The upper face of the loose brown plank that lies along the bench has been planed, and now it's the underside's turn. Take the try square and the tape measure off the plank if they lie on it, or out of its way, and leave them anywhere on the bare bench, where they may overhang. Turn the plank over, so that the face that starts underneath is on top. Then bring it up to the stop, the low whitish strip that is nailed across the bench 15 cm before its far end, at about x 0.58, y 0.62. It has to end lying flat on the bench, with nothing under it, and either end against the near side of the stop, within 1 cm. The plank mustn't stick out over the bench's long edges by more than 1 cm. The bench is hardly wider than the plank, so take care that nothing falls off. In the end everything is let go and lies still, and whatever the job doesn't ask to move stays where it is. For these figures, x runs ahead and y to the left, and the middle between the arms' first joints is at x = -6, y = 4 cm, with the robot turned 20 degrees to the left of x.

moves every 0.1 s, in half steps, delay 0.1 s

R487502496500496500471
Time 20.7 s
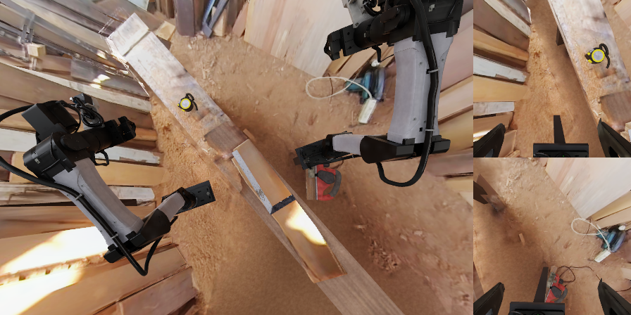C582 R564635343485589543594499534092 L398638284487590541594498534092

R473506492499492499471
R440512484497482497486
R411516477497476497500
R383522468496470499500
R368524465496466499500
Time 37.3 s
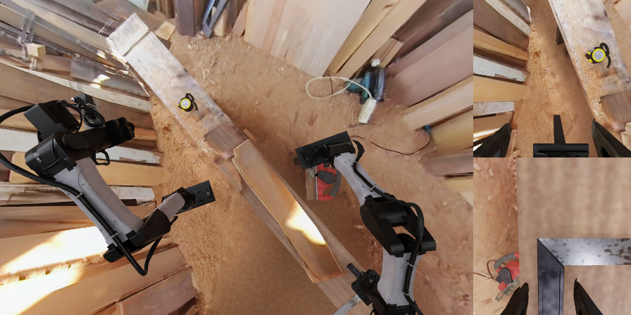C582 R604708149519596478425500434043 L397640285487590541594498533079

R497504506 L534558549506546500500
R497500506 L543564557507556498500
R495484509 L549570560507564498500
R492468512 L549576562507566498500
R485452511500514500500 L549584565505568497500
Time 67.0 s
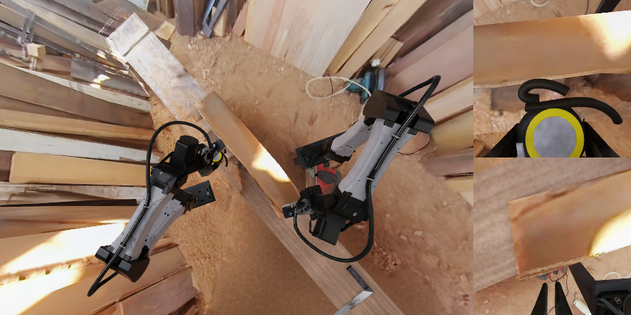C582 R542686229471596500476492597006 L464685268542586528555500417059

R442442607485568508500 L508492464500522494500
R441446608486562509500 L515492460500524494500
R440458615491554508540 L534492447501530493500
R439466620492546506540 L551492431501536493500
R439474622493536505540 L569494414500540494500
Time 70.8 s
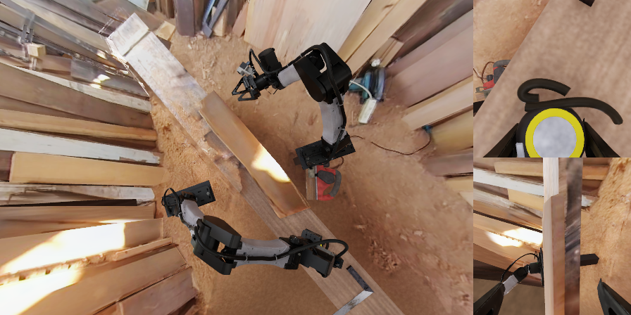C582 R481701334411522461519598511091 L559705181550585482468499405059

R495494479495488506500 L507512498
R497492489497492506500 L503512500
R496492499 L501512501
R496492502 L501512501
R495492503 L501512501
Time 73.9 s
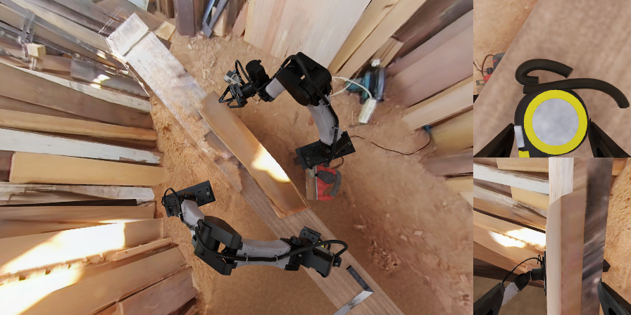C582 R466702327410517460514599509091 L556705182545588485469500405072

R488504519501510499500 L450376523497482492500
R492504517501508499460 L431386535496464496500
R494502516501508499460 L416396543496452499500
R494500516504508498460 L405400552496438502500
R494500516504508498460 L401402559496430499500
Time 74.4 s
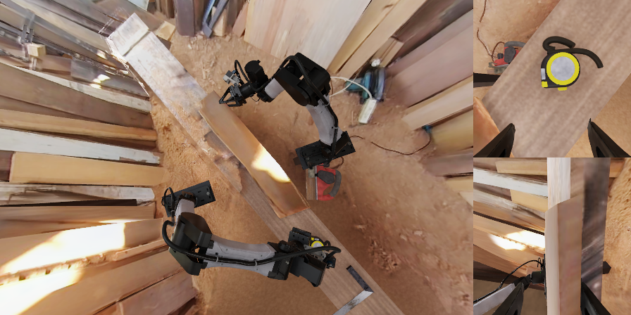C582 R465703328410517461516598507047 L543689188544589493484500401072

R494496513504506501460 L401402562496424499500
R492478512507504507478 L402406565496422499500
R492476512507504504478 L411414563494420497500
R493476510507504501478 L422418557493418493500
R495468506514504494490 L439422550490418491519
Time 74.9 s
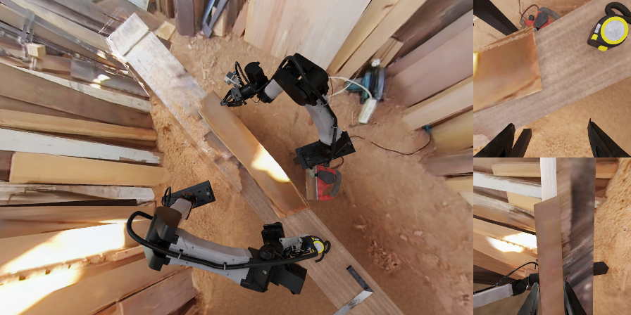C582 R465706328409519462517598507023 L522677199532594515528506404072

R493462502518504486490 L456422544486416485519
R494450495528504477490 L465426542484416485510
R492446488532504473490 L467432543482414487500
R490444481536504468490 L468436544482414487500
R489448477536502465490 L467444543482414490500
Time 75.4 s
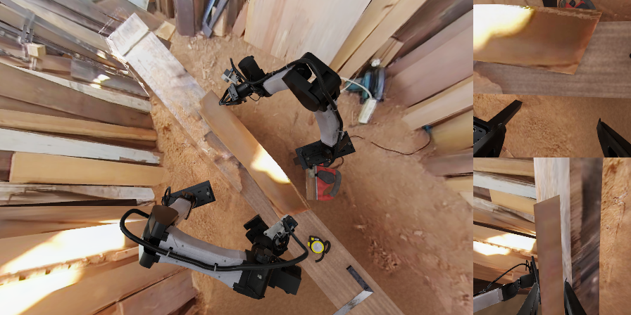C582 R464701327414537465532593518023 L512669207518595525570506429090

R487450472538502464490 L465450539481414491500
R487454470539502462490 L465454536480414493500
R485458468539502462490 L463462539480414493500
R487464467540502461490 L460468545480416493500
R487468467540502458490 L455474556480416493500
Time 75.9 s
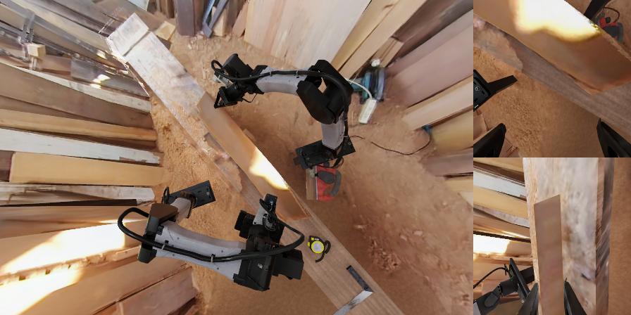C582 R461692321428564474554576537023 L505664216503596526596504473090

R488472468540502458490 L450472565480416490500
R490478467541502457490 L440470576481418485500
R490484467539504457490 L431474580482420487500
R487492470539504457490 L429482579482424490500
R486500474539506457490 L432488573483428492500
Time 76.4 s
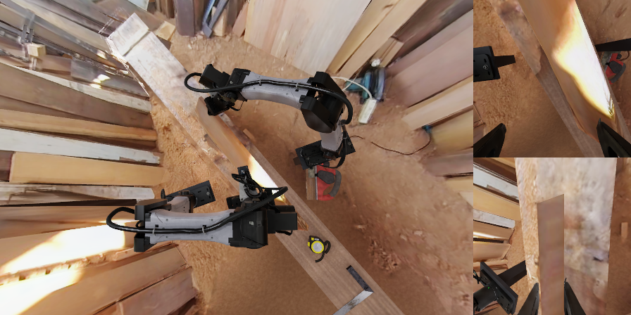C582 R457685312450586490571547553022 L497661234495598518596500527090

R486506474539506457490 L445494561484442494500
R487510472540506455490 L457494551485454492500
R489516474536506457490 L475496537488472492500
R492518476535504461490 L486500528491484492500
R498522485527504470490 L494508516494494495500
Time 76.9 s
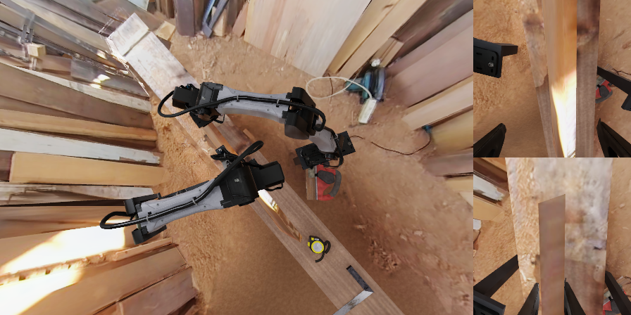C582 R452682305474596510579516560022 L490662248492599510582501558090

R504524490520504475490 L498518511494498495500
R510526495515504481490 L495528506494500497500
R513526498511504485490 L492530500493500499500
R514528499506504487490 L488522495494502500500
R516528501506504487490 L488516495
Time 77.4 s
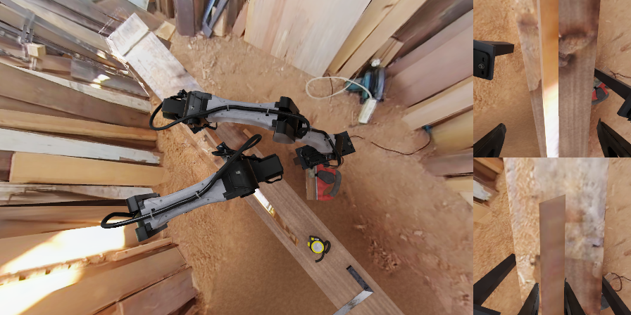C582 R450682302481597517580505560022 L491666251493599509580500560091

R516526501506504487490 L490508496
R516528501505504488490 L490502496
R516528501505504488490 L490498496
R516528501505504486490 L490498496
R518528500505504486490 L490498496
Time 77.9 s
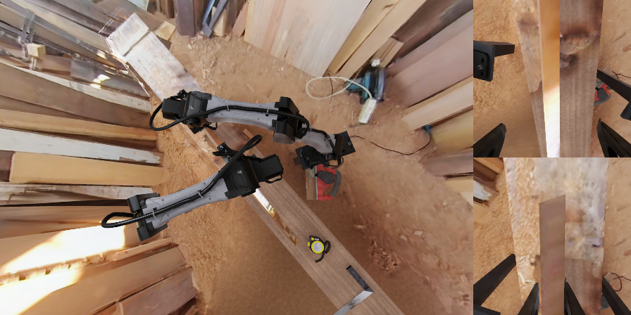C582 R450682302481597517580505560022 L491668251492599509580501559091

R516528501505504488490 L490498496
R517528502505504488490 L490498496
R520528502505504486490 L493496496
R520528502505504486490 L496494496
R517528502504504487490 L497492497
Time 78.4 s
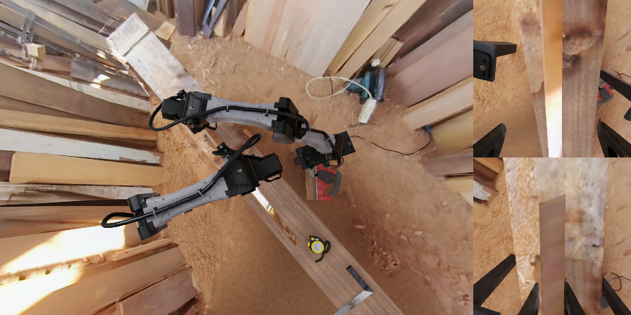C582 R450682302481597518580505560022 L490669251492599507581503559091

R516528501505504488490 L497492497
R516528501505504488490 L497490497
R517528502504504487490 L497490497
R520528502505504486490 L497490497
R517528502504504487490 L497490497
R517528502505504488490 L497492500
R516528501505504488490 L497492500
R518528500504504487490
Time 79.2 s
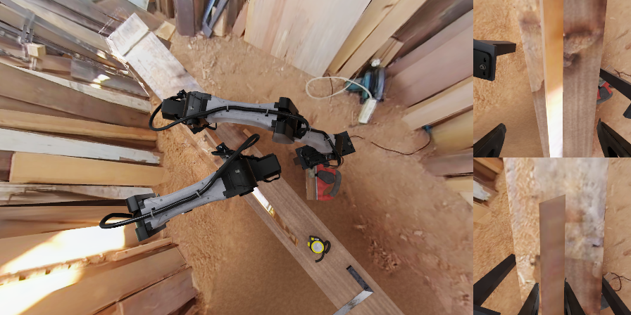C582 R450682302481597518580505560022 L490668251493600507581502559091

R520528502504504487490
R518528500504504487490
R518528500504504487490 L499506501
R518528500504504487490 L499512504
R518528500504504487490 L498528509
R517528502504504487490 L495540512500498500500
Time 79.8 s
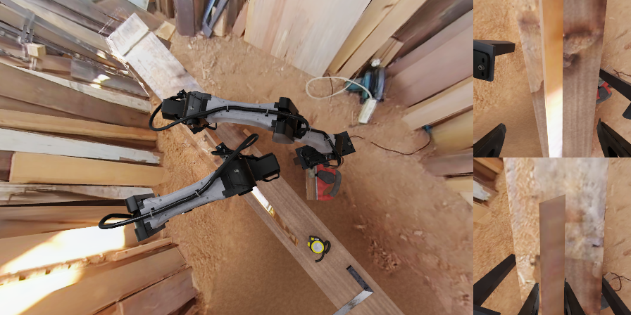C582 R450682302481597518580505560022 L490670251494600507581501559091

R516526501505504488490 L492546512
R516526501505504488490 L492546509
R516526501505504488490 L493542505
R517528502505504488490 L495540503
R517528502504504487490 L496528502
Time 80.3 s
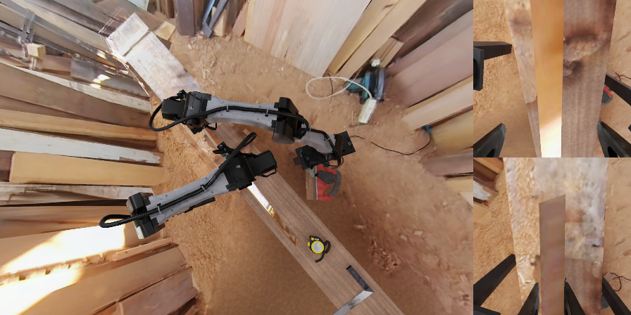C582 R450682302481597518580505560022 L489679253494600507580501560091

R517528502504504487490 L497520500
R516526501505504488490 L499510501
R516526501505504488490 L499504501
R517528502504504487490
R517528502504504487490
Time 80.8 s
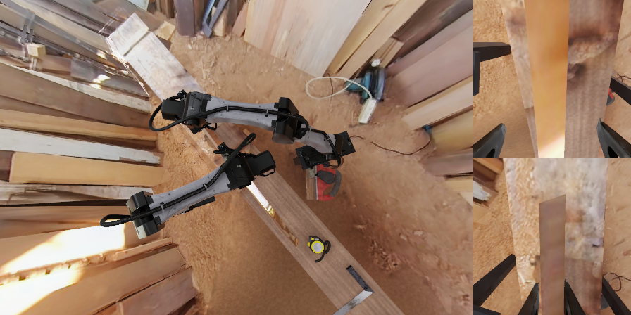C582 R450682302481597518580504560022 L489683254494600507580501560091

R517528502504504487490
R516526501504504487490
R516526501505504488490
R516526503504504490490
R517528502502504489490 L500500500500500500460
R518528500504504487490 L500500500500500500460
R518528500504504487490 L500500500500500500460
R517528502502504489490 L500500500500500500460
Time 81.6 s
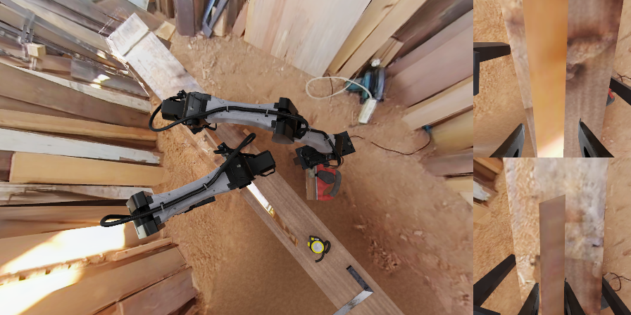C582 R450682302481597518580504560022 L489683254494600507580501560046

R517528502502504489490 L500500500500500500460
R517528502504504487490 L501500501501500499477
R517528502504504487490 L501500501501500499477
R517526502502504489490 L501500501501500499477
R517526502502504489490
R517526502502504489490
R517528502502504489490
R517526502502504489490
R517526502502502489540
R517526502502502489540
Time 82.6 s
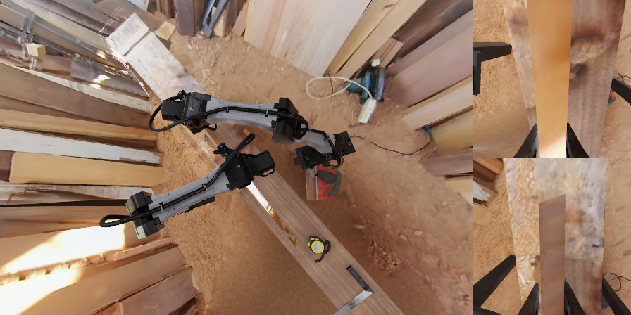C582 R450682302482597518580504560027 L488683253493600506580501560023

R513522504502502489532
R507508507504502493505
R499488510501502501500
R492466512500502508500
R492440512494502519500
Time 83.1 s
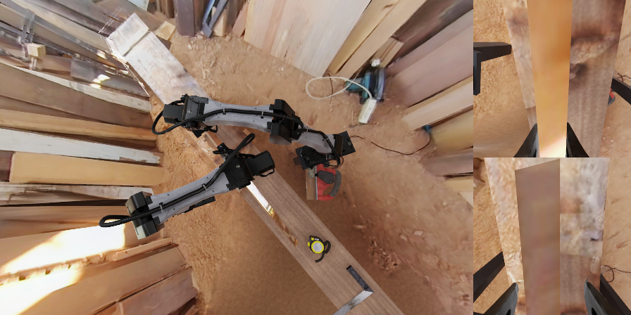C582 R452687301489598517580499560063 L488683253494600506580501560023

R492426515487502526500
R511410521485500529500
R534388533485498532500
R569384551493492529500 L504494504
R594398557501486523500 L505486507503500497490
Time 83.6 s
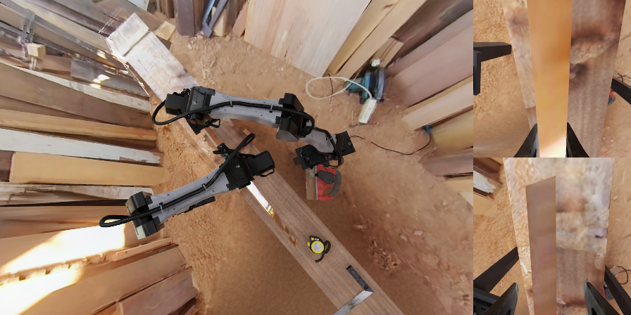C582 R454679302478597507580513559063 L488683253494600506580501560023

R624424565510480509500 L503470511504500496490
R638444570519476503500 L502454515505500494490
R647454575523472499500 L498432523507500493490
R649454577525470499500 L498412533509500490490
R646454574528470498500 L489408552511502488479
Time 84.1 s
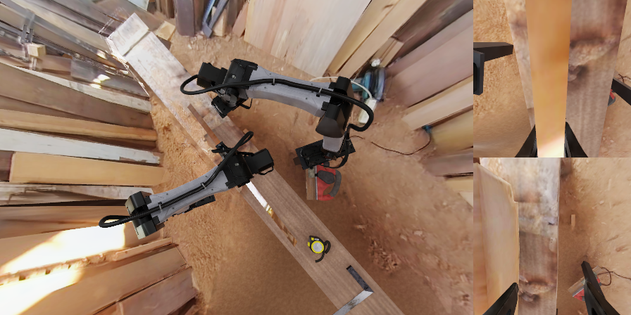C582 R479671314476597509574512566063 L487681254493600505580502561021

R643458569528468498500 L480414565511502488479
R627468547524472497500 L460426587512504489479
R613478526519476493500 L448436601512506492490
R590492495511482491500 L440442615514510494490
R579500474507488490500 L437444621512512495490
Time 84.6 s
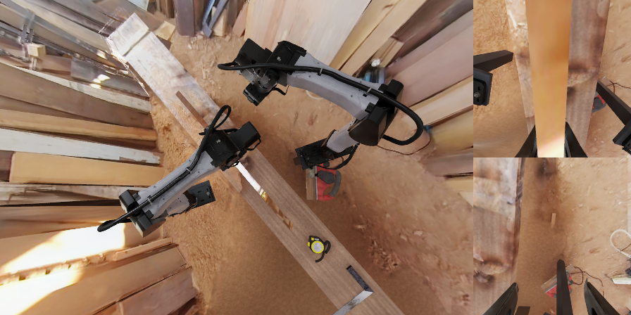C582 R504667322478597514565504576063 L479674269495600506576500564021

R573506461501494490500 L436450625513514498490
R568508457499500489500 L436458625511516499490
R559506458500502492500 L438460624511516499490
R552504460500502492500 L438456627514514496490
R541500472503504494500 L441454629518512492490
